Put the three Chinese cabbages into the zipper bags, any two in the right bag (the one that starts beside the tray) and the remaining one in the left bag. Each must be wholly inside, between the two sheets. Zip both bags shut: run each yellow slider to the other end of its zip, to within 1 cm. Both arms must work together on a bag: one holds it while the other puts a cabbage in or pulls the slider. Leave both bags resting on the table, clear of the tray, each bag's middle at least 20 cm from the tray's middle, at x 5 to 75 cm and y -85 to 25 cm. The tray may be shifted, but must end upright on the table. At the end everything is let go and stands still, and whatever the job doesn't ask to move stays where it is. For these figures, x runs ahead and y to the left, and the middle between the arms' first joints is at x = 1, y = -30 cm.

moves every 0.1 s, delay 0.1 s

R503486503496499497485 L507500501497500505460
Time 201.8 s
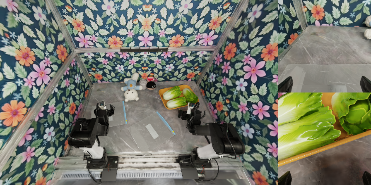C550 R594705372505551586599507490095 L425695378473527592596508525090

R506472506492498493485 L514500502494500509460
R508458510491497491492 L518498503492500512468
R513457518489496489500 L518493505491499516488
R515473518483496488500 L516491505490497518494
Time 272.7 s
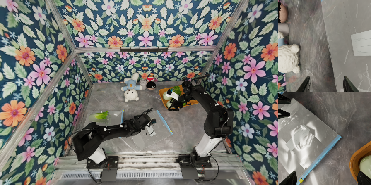C550 R558681370438579505533521592083 L506697350514567573512572432048

R529514523510482497500 L534493493511495502500
R528515521509483497500 L532494493510495502500
R530517521508483496500 L533494493510495502500
R530517521508482496500 L532494492510495503500
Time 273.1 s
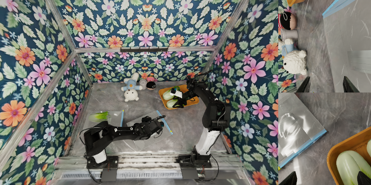C550 R567684379439579506520508598083 L516696347509559580509580440048

R529517520507483496500 L530496492509495504500
R530518520507483496500 L531497490509495504500
R531519519507483495500 L530498489510495505500
R529519518506483496500 L528499490509495505500
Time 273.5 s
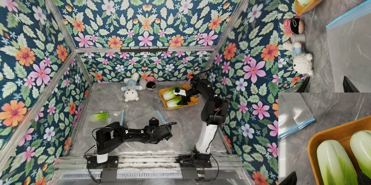C550 R577687388441580508506495600083 L528694344504550586507586450048

R519516507502488497500 L528502489510495507500
R508514498498492498500 L527503489511495508500
R500510492495495499500 L518504493509496506500
R498509493495497499500 L511512494506497505500
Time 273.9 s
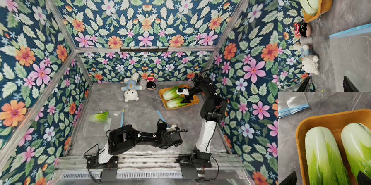C550 R582689392442581508497488599083 L538694340498541591502591459048

R498509494495498499500 L507516496504497504500
R499509495495498500500 L509516499503497502500
R499508496495499500500 L505518500
R499507497496499500500 L500517501
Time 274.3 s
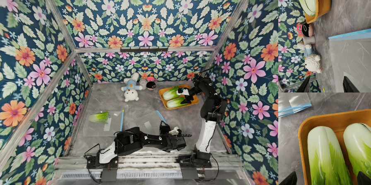C550 R583690391442582505496491599083 L540697339494537593499593463048

R499504498 L499516500
L499518500
L498521500
L499522501
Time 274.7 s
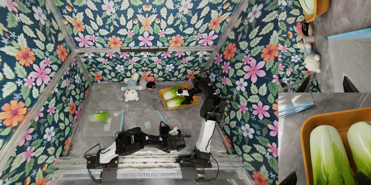C550 R583691390443582503495493600083 L539699339494536593500593464048

L499523501
L500521500
L500517500
L501514500
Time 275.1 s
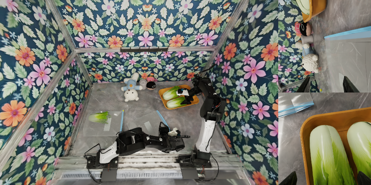C550 R583691390443582503495493600083 L539702339494536593501593464048

L501513500
L500513499
L500513499
L499511499
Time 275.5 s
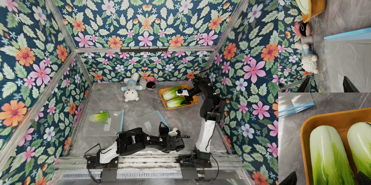C550 R582691390443582503495493600083 L539703339494536593501593464048

L500507499
L501503500
hold
hold
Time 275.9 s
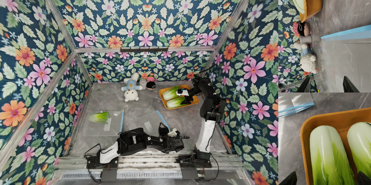C550 R582691390443582503495493600083 L539704339494536593500593464048

hold
hold
R491495493495507501500 L487502500493502496500
R482491486490513502500 L474502501487504491500
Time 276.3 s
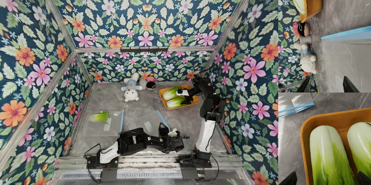C550 R582691390443582503496494600083 L538706339495537593500593463048

R474487479486518504500 L465498503482506487500
R470477477485521504500 L471484506480506480500
R470471479487523504500 L480480506480506475500
R469472479487525505500 L481486503480507476500
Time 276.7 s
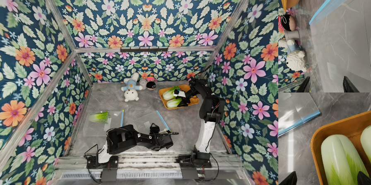C550 R574690383442581497511511599083 L522707340500554584506584446048

R468480477485526506500 L480492501479508478500
R467485477485526506500 L478494500478509479500
R466490478485526506500 L479492499479510478500
R465493479486526506500 L480490499479510478500
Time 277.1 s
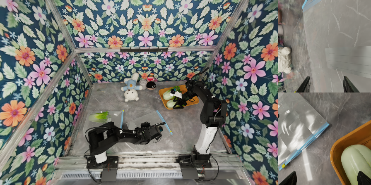C550 R564688374440580496532529590083 L509708342512570571517569429048

R464497480487526507500 L485493497480511479500
R464500481487526507500 L488495496481511480500
R474497490492520506500 L497496494487510484500
R474498492493520506500 L499500493492509488500
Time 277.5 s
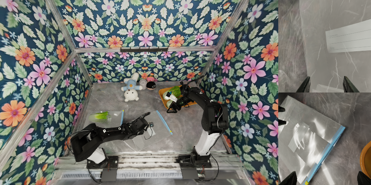C550 R553692364437578495549545575083 L499709342525579556525551417048

R472500491492521506500 L500503494497508491500
R475499490494517505500 L500501497500506492500
R472498489494517506500 L498502501501504493500
R470499490493520507500 L499503502502503493500
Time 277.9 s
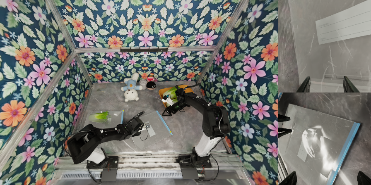C550 R545696358436576496560554559083 L496712341531579552523547415048

R476498491495517506500 L498504501502503494500
R472499490494518507500 L497507499500502497500
R471500492493520507500 L496510497
R476498494495517506500 L496511495498502501500
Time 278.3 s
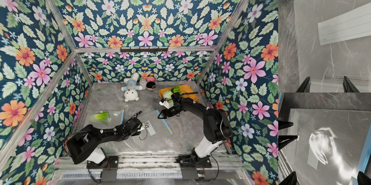C550 R538699352434575497566560545083 L497712342535576555525549416048

R479501497497515506500 L495514495497502501500
R483504502499514506500 L494517493496502502500
R488503503501511505500 L493517492496501503500
R491505505503508504500 L492518490495502504500
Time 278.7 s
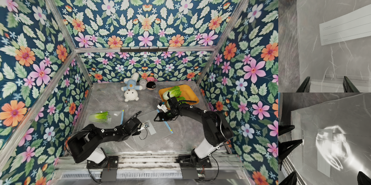C550 R532704348432574497569565531083 L498712344538573557526550418048

R495505510506506503500 L490518489494501505500
R497508509506504502500 L490518489493502505500
R498509508505502502500 L489518489493501505500
R498510507505502501500 L489518488493501505500
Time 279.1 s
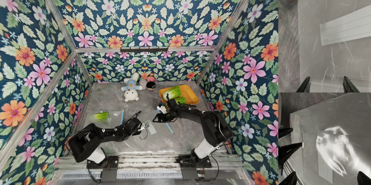C550 R531706349431572501569566529083 L498712344538573557526551418048

R499510505504502501500 L489517488493501505500
R500508505504502501500 L489517488493501505500
R500507506505501501500 L489518488493501506500
R500508505505501501500 L489517488493501505500
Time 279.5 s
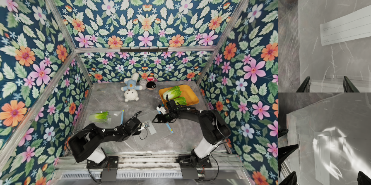C550 R531709349431572502569566529083 L498712344538573557526551418048

R501508504504501501500 L489517488493501505500
R501507502503501500500 L489518488493501506500
R502507501 L489518488493501506500
R502507500 L489518488493501506500
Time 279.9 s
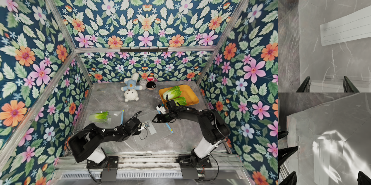C550 R530709350430571503569566531083 L498712344538572557527551418048

R502507500 L489518488493501506500
R503507500 L489518488493501506500
R503506500 L488518487493501506500
R503505500 L488519487492501506500
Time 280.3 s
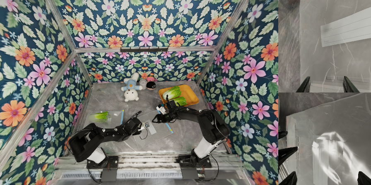C550 R530710350430571504568566532083 L499712344539572558527551418048

R503504500 L487519487492501507500
R503504500 L487519487492501507500
R503504499 L488518487493501506500
R503504499 L488518487493501506500
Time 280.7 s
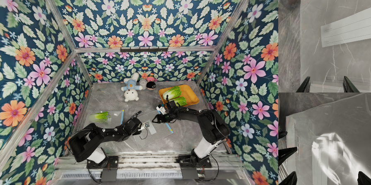C550 R530710350429571504568566532083 L499712344539572558527551418048

R503504499 L488518487493501506500
R502505499 L486517491493501506500
R502507498 L484516494493501506500
R501507497 L482516499493501506500
R500506496 L481515501494501506500
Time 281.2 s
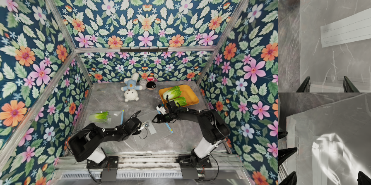C550 R530710351429570505567566532083 L499712345541572556527549417048

R500506495 L480515502494501507500
R501506495497501498500 L481516501494501508500
R501506494497501498500 L482516501495501508500
R502506494497501498500 L483515501495501508500
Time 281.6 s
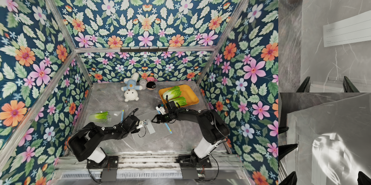C550 R529710351428570506567566533083 L497712348541572555527549417048

R501506494497501497500 L482515501495500508500
R502507494497501497500 L482515500495500508500
R503507493497501497500 L484515498495500507500
R504506494496501497500 L485514495495500507500
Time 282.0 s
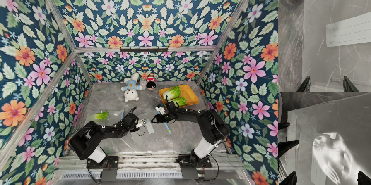C550 R528710351428569506567566534083 L496712350541573555526549416048

R504506494496501497500 L486514494495499507500
R504506494496501497500 L486514494495499507500
R504506494496501497500 L486514494495499507500
R504506494496501497500 L486514494495499507500
R504506494496501497500 L486514494495499507500
R504506494496501497500 L486514494495499507500
R505495495496501497464 L490502496495499507500
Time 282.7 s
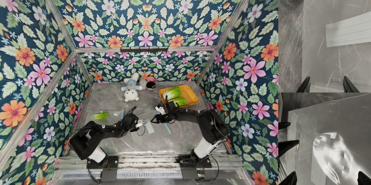C550 R528710351428569506567566534083 L496712350542573555525549416048

R506484497496501497464 L494490497495499507500
R508473499497501498482 L494478497497498507500
R507460506 L495468497500498506500
R512456511503506506500 L493456497509497505500
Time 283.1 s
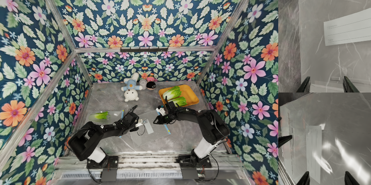C550 R530709348432573501571565528048 L492711348534579551523545414048

R519460512502512511500 L492448497516497505500
R526469510499517515500 L487445496521496505500
R528477506497519518500 L482446497524494506500
R527477508498519519500 L477450496524493508500
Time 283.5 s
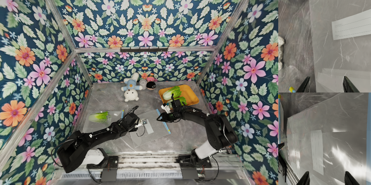C550 R541705350428568513569571511048 L489696345528571565520562424048

R526474511501519521500 L474452495524493509500
R525471514503519521500 L480463499518494506500
R525470515504519521500 L487475502512495503500
R525471515504519520500 L493485504507496501500
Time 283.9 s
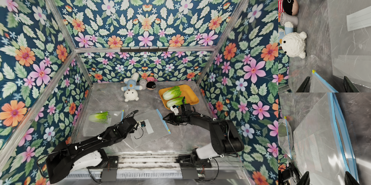C550 R550704351424559526560580493048 L485688343521562575517574434048

R523471514504517519500 L497489504505497499500
R515473512505512515500 L500488504504498497500
R510477512506511515500 L501488504504499497500
R508482510506511514500 L502488503504500496500
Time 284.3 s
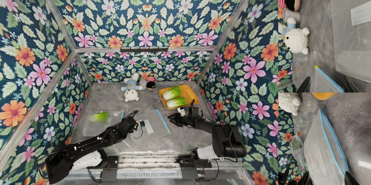C550 R557703352423549540545587479048 L483688344518562577517575436048

R508483509506509512500 L503489503504500496500
R504484511507507509500 L504490502503500496500
R500484512508505507500 L503494502
R498489509507504506500 L502497501
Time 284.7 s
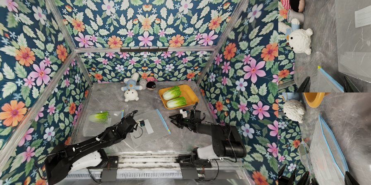C550 R559704353423544546537590475048 L484686344519559578518576438048

R498491508506504505500 L502498501
R499492509506504505500 L502498500
R498492510507504504500
R498490510507503503500
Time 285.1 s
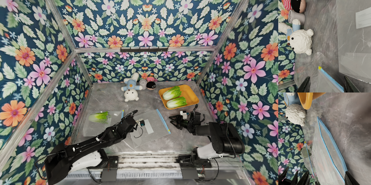C550 R559707352424542549531591472048 L484686344519559578519576438048

R499486510508501502500
R500483511509500501500
R500485509508500500500
R500487508507500500500
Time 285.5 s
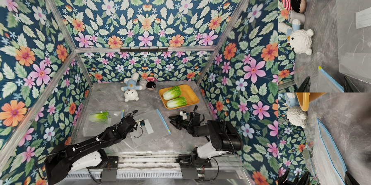C550 R558706353424540551530591472048 L484686344519559578519576438048

R500487507506500500500
R500488506506499500500
R500490505505499500500
R500492505504499500500
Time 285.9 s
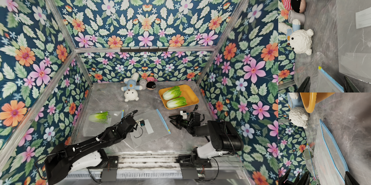C550 R558705354424539552530592475048 L484686344519559578519576438048

R499494504
R499495503
R499496501
R499498500
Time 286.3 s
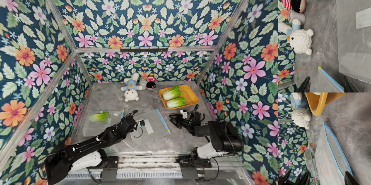C550 R558703355424538553530593477048 L484686344519559578519576438048

hold
hold
hold
R500502499
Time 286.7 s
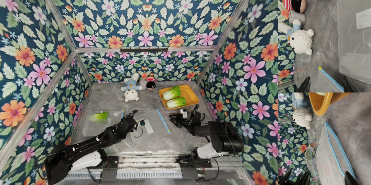C550 R558703355424537553530593478048 L484686344519559579520576438048

hold
hold
hold
R500502499
R500502499
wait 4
R495507501
R491512503499499500500
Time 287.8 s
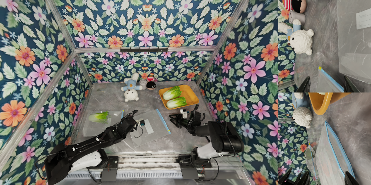C550 R558703355423537552530593478048 L484685344519559579519576438048

R487515505
R487513508502500500500
R488505511504501500500
R489500512505502500500
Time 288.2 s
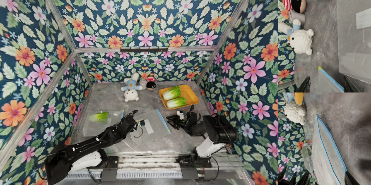C550 R553710354421539547531592475048 L484686344519559578519576438048

R489495514505503500500
R488494514504503500500
R489496512504502499500
R489497511505502499500
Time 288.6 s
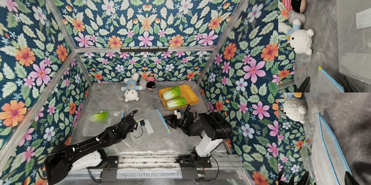C550 R548709356420538547531592479048 L484686344519559578519576438048

R492499507511501496500
R493500504516499493500
R497498503515500494500
R498498501517499493500
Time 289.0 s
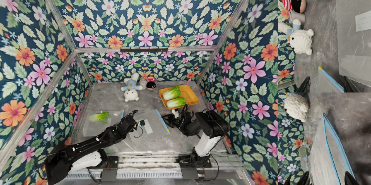C550 R544710357420536548536593490048 L484686344519559578519576438048

R498499499520498491500
R496500497522496490500
R495500497524496489500
R498498499519498492500
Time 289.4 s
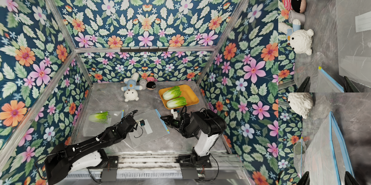C550 R542711356420535550544590508048 L484686344519559578519576438048

R501497501514500495500
R503495502509501497500
R503497502506502498500
R503499500503502499500
